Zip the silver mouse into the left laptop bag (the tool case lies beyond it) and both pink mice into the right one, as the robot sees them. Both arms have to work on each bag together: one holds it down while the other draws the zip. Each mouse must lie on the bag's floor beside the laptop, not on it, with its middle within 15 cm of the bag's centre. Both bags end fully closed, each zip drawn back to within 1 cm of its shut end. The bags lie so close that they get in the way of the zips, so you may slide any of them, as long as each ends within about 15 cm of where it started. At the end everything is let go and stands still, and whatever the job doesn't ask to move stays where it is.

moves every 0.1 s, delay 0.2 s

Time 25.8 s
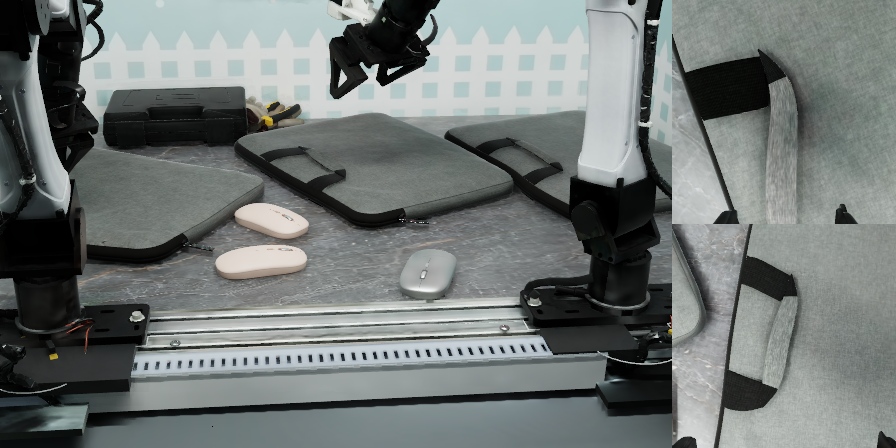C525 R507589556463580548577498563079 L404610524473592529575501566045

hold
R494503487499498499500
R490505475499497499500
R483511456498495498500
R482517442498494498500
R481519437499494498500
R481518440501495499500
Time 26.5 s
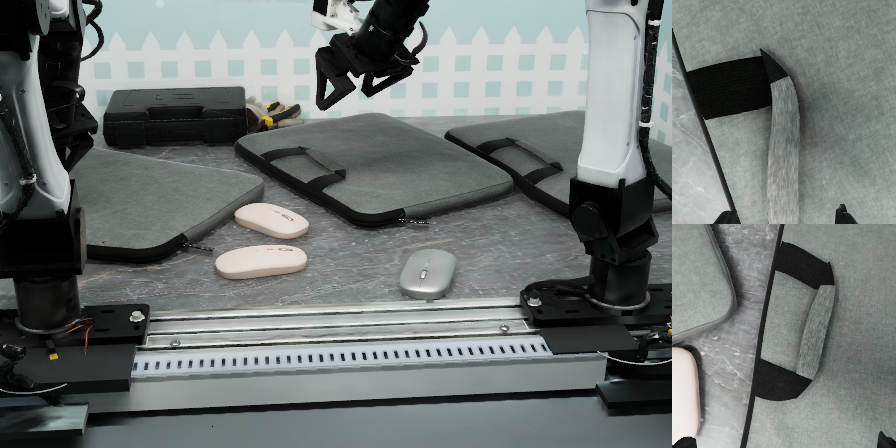C525 R500594544461583541572500570079 L404610523473592529575501566045

R480524450502497500500
R480532456503498501500
R484534474503501502500
R487535490504503502500
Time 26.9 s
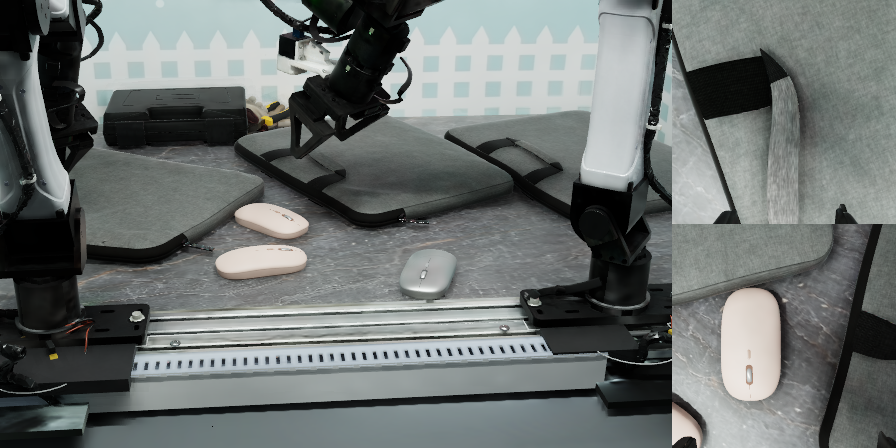C525 R491603522459585534564499577079 L404610523473592529575501566045

R493523504504505502500
R498513508504505502500
R501502509504504502500
R502500507504503502500
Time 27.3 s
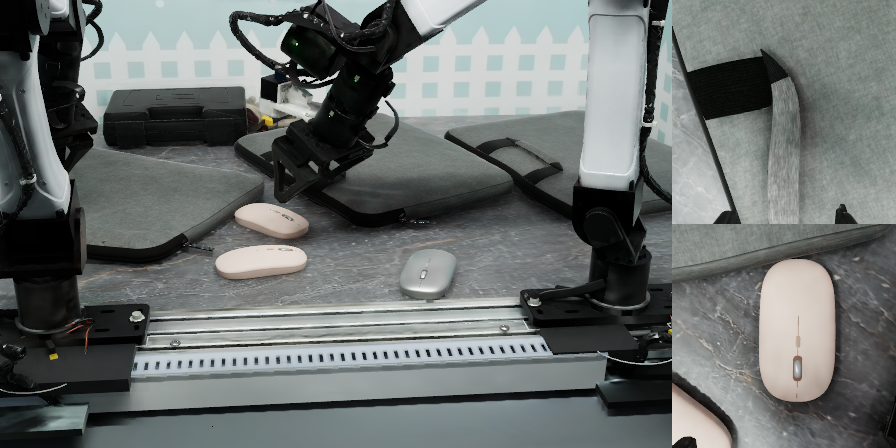C525 R488611518459585534563499577079 L404610523473592529575501566045

R504502505503502500500
R506503505502502500500
R507503504
R506503504
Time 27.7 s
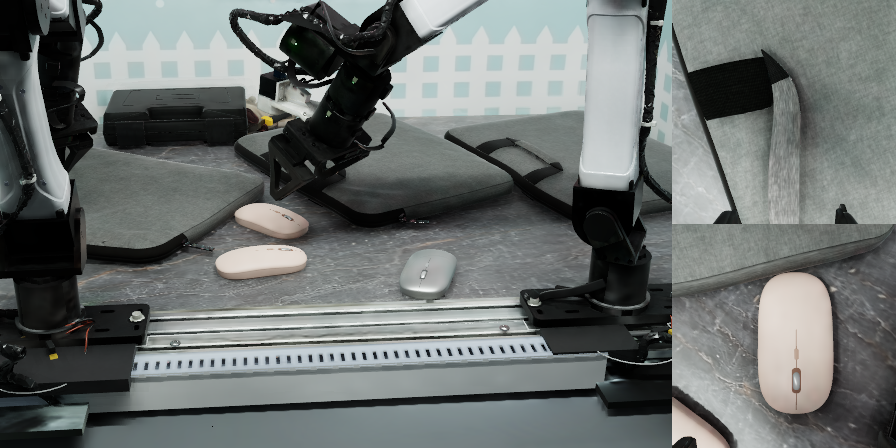C525 R487611519458583536564500577079 L404610523473592529575501566045

R506504503
R506504503
R507504503
R507504503
R507504503
R507504503
R507504503
R506503503
R503499503
R501497502
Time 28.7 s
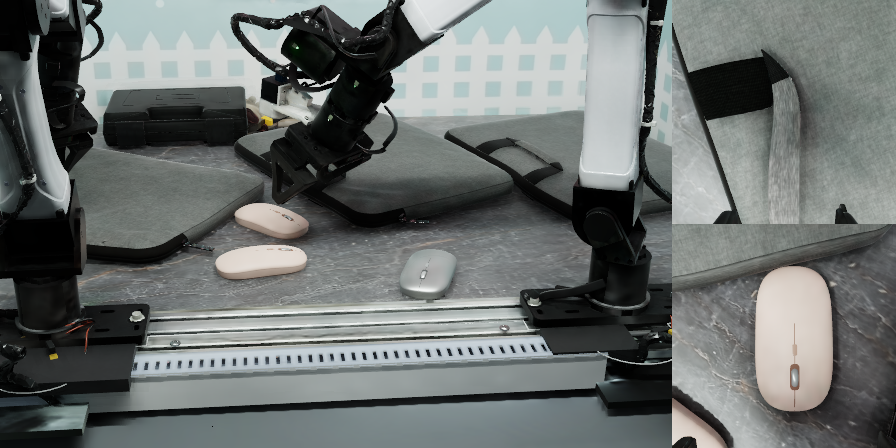C525 R488612519458583536565499576079 L404610523473592529575501566045

R500496502
R500496502
R501497502
R500497501
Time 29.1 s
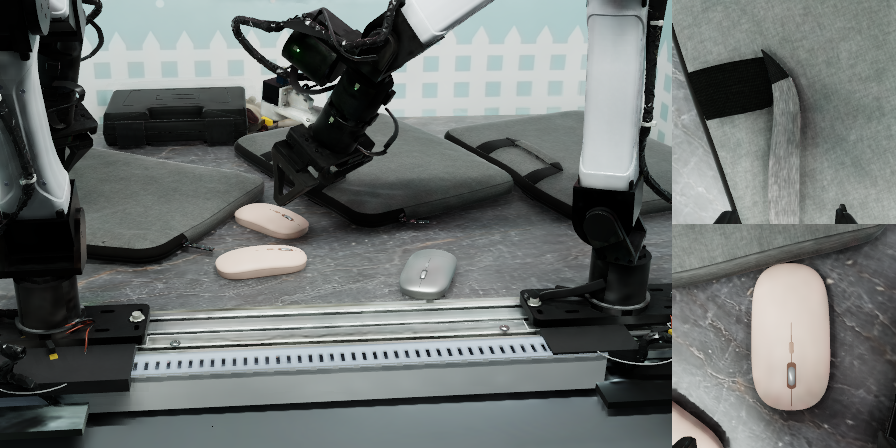C525 R488612519459583537565499576079 L404610523473592529575501566045

R500497501
R501497501
R501497502
R494506508
R486516514
R480525520501499500500
R476529523
R475517520502497503500
R476507516503497505500
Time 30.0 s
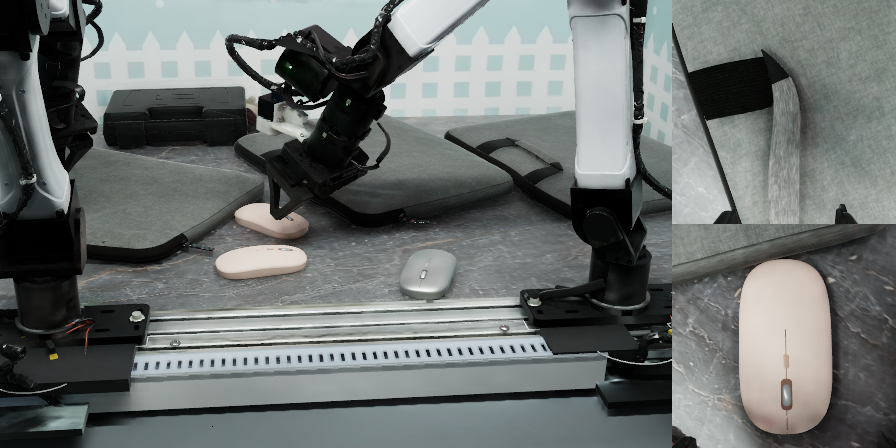C525 R486620522462585536566497575079 L404610523473592529575501566045

R478503512502497505500
R480505511502498504500
R482508511501498503500
R484510511501498502500
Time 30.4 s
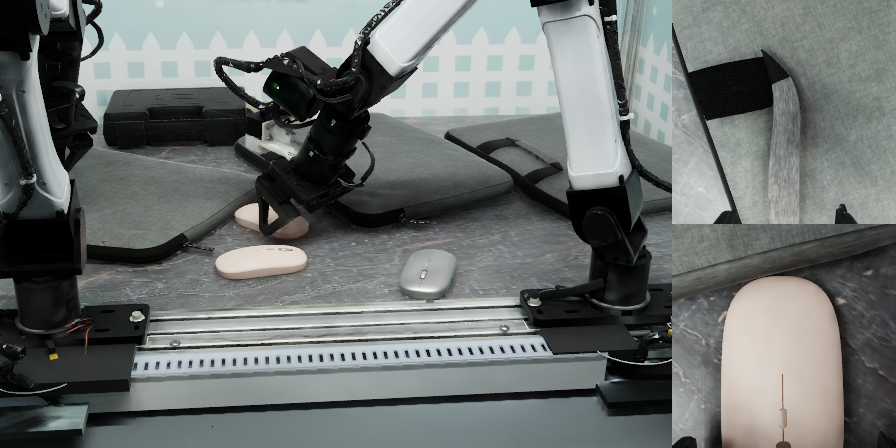C525 R481626526460584537565497576079 L404610523473592529575501566045

R486505509501498502500
R489501507501498502500
R493501503
R495501503
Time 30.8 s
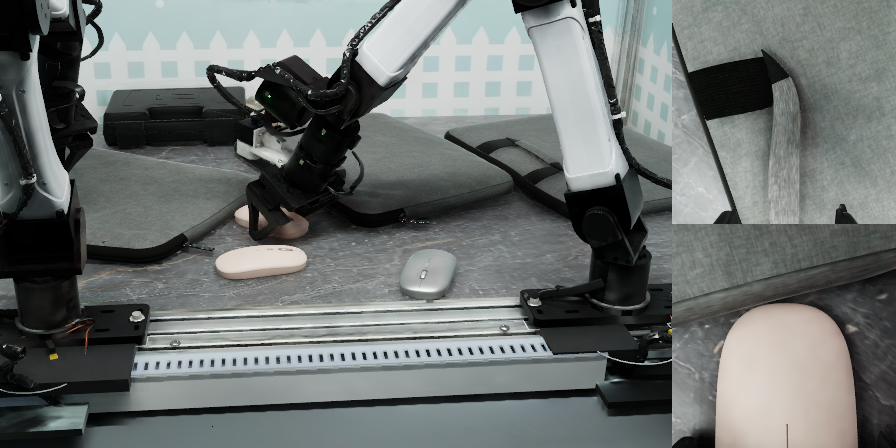C525 R479628528459583538565498576079 L404610523473592529575501566045

R495501503
R495501502
R495501502
R495501502
R495501502
R495501502
R496501502
R498501501
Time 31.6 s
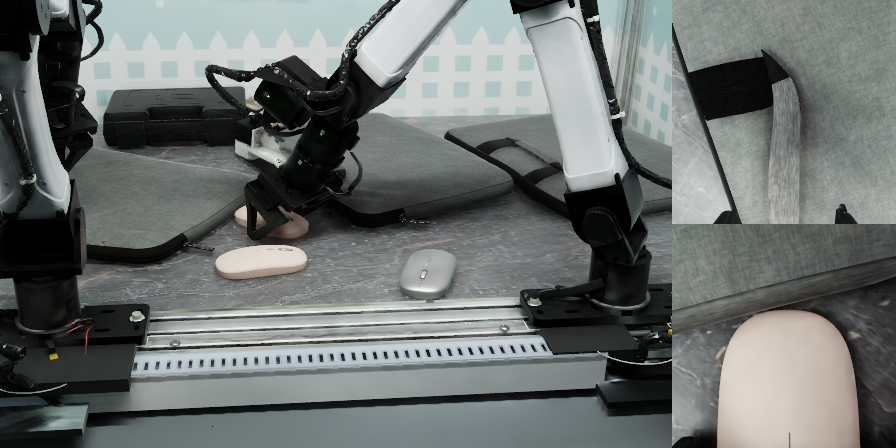C525 R478628528458583538565498576079 L404610523473592529575501566045

hold
hold
hold
R501501500500500500460
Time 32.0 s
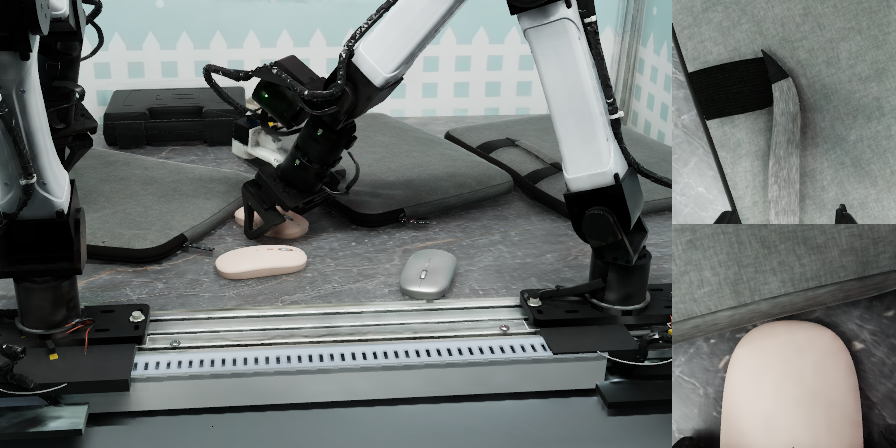C525 R477628529458583537564498577079 L404610523473592529575501566045

R501501500500500500460
R501501500500500500460
R501501500500501500460
R501501500500501500460
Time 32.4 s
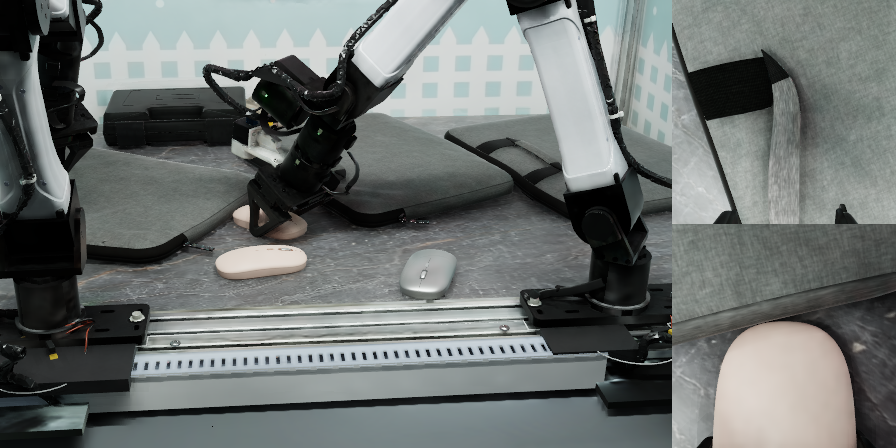C525 R477628529458583537564498577057 L404610523473592529575501566045

R501501500500501500460
R504487497
R507473495
R513465489498503499490
R517458484498505499490
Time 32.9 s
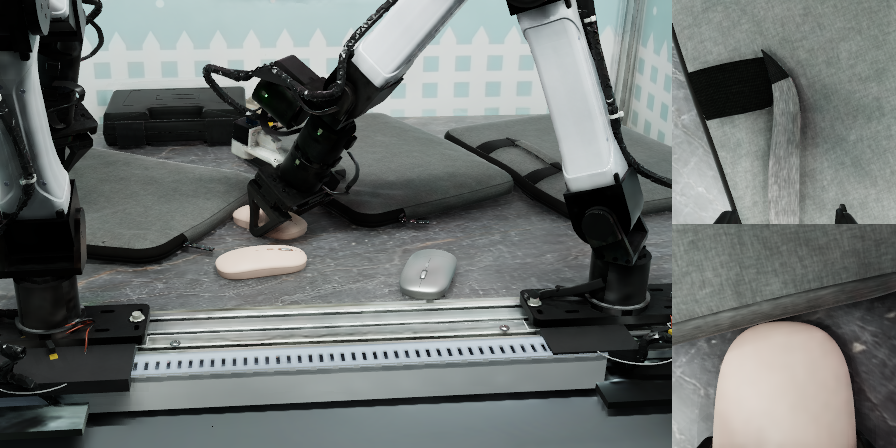C525 R477628528458583537564498577057 L404610523473592529575501566045

R523455472495518499490
R529459460492529497490
R536469448492539495490
R543478445494546493490
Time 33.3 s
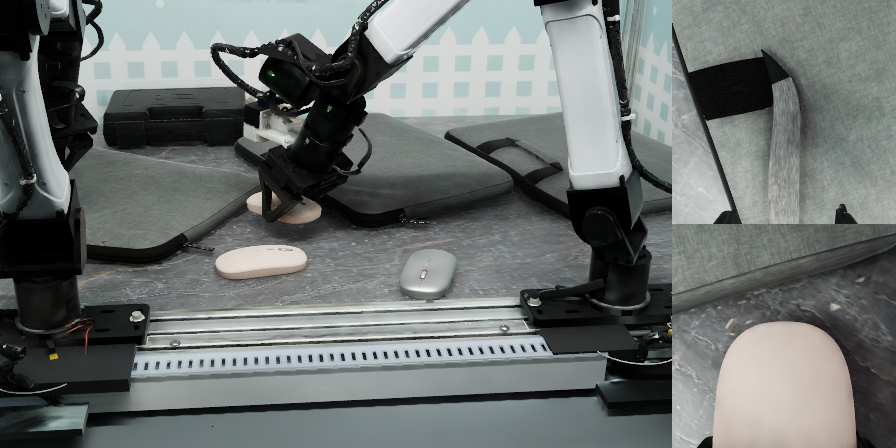C525 R482620523463586536569499572057 L404610523473592529575501566045

R549487448500550494490
R552491451506551496490
R550498456513548500490
R548504460518545504490
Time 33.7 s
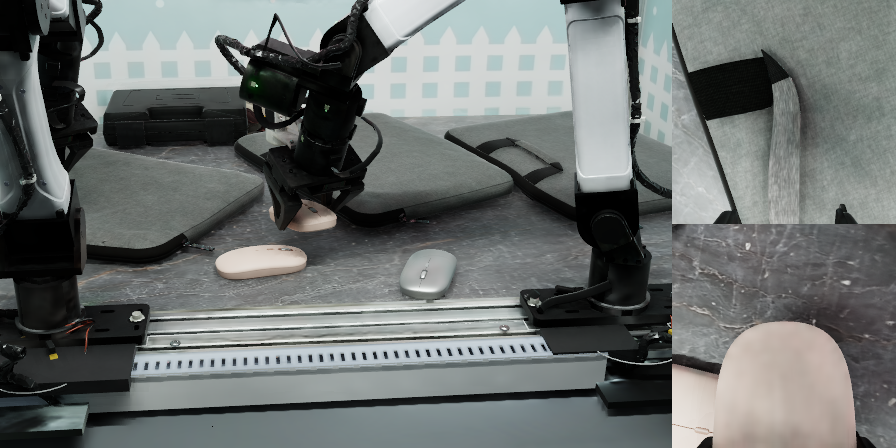C525 R490617503483591539589498545057 L404610523473592529575501566045

R540515476517535504490
R534526491514526502490
R524523504510517500490
R516516510509511501490
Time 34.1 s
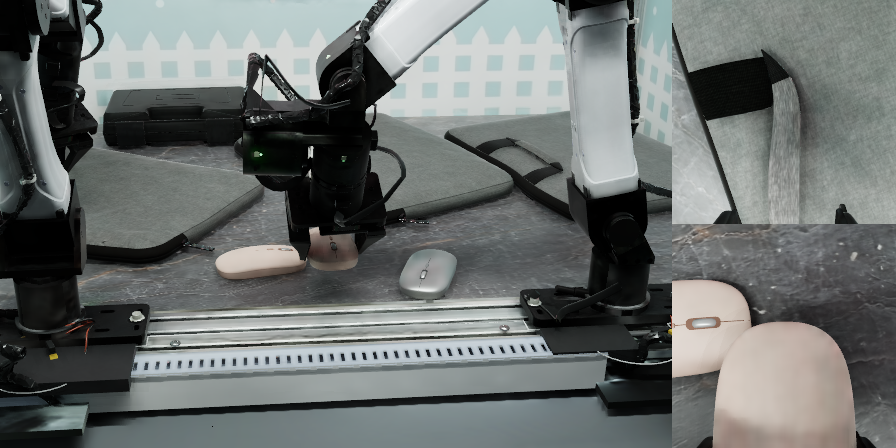C525 R497620486496586550599497513057 L404610523473592529575501566045

R509510509507506502490
R508511508507503501490
R509507508506502499490
R510503508506501498490
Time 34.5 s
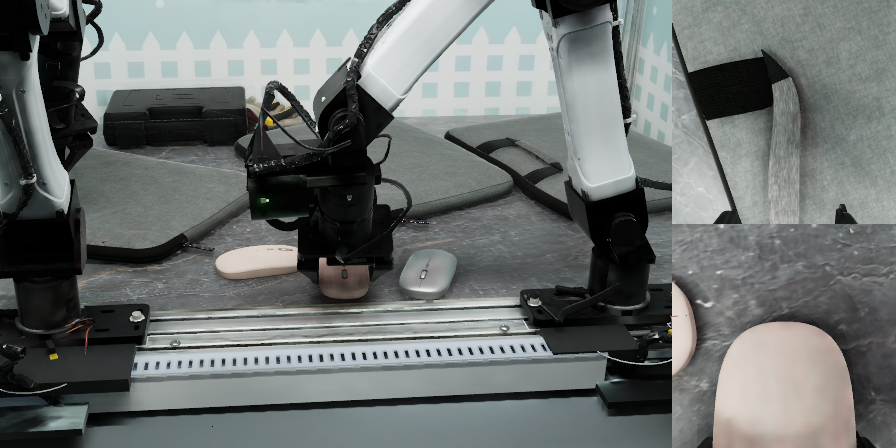C525 R500627486500585553600499502057 L404610523473592529575501566045

R511502505504501498522
R512502504504501497522
R512502503503501497520
R513501504503501496500
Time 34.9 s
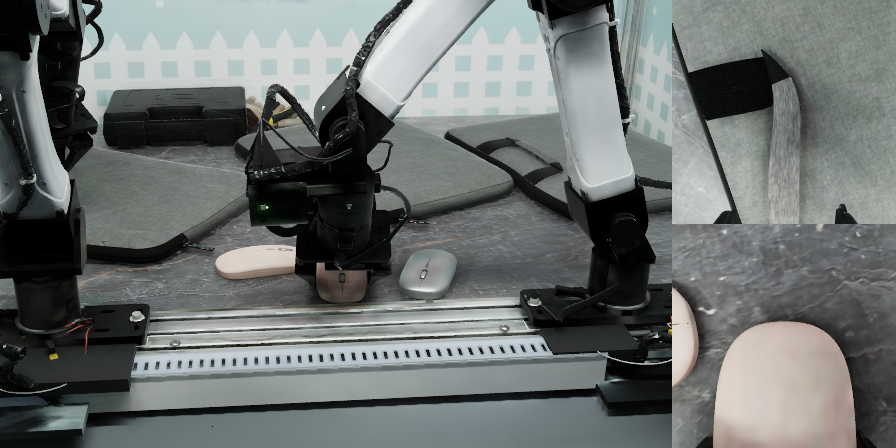C525 R499628487499583555600501501067 L404610523473592529575501566045

R514501504503501496500
R514501504503501496500
R514501503503501496500
R514500503503501496500
R514499503503501496500
R514486500503502496500
R514473497503502496500
R513462494503501496500
R510454492503501498500
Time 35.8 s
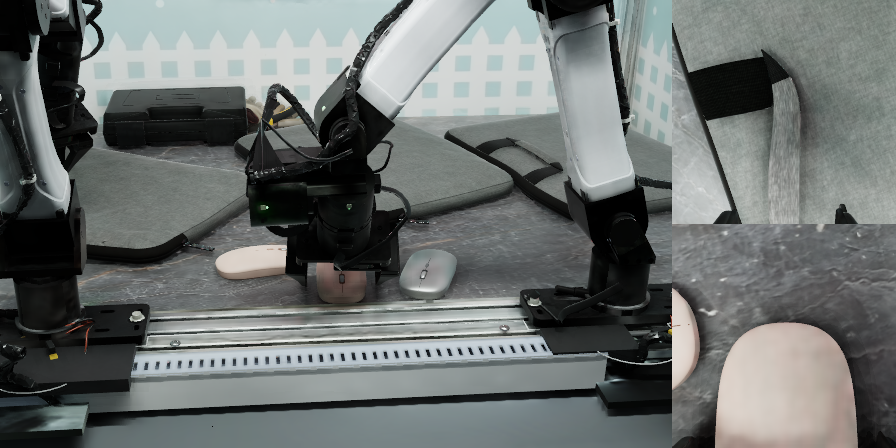C525 R499628487500583556600500501078 L404610523473592529575501566045

R512463496503501498500
R515475500503501497500
R517487503503501496500
R515490503503501496500
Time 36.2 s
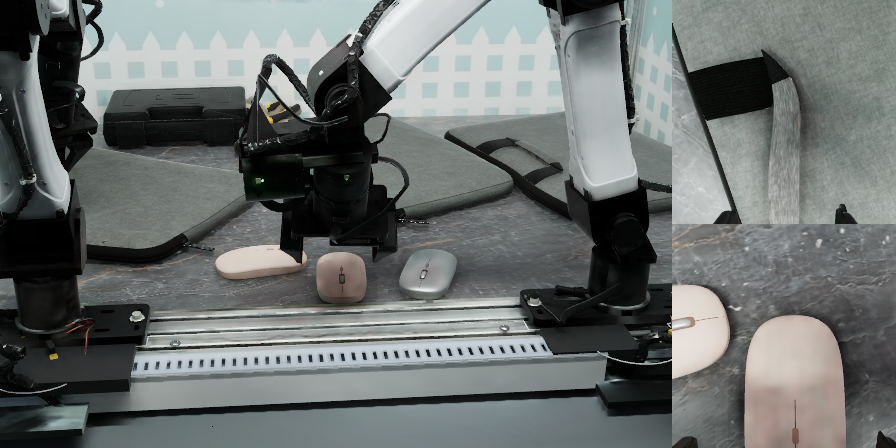C525 R498619485499583556600501501078 L404610523473592529575501566045

R512490502503501497500
R512490502503501498500
R511490502503500498500
R510490502503500498500
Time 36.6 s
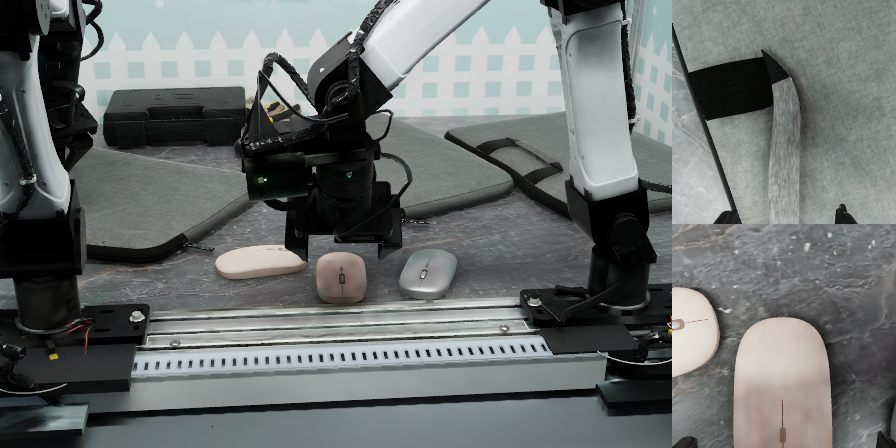C525 R500619485501583556600499500078 L404610523473592529575501566045

R510490502503500498500
R510490502503500498500
R510490502503500498500
R510490502503500498500
R509490502
R506491503
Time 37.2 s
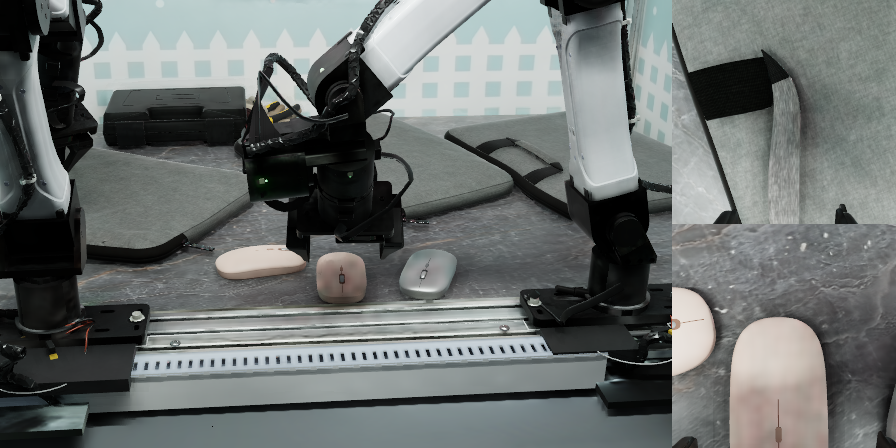C525 R500619485502583556600498500078 L404610523473592529575501566045

R504495503
R503498503
R502498503
R502498503
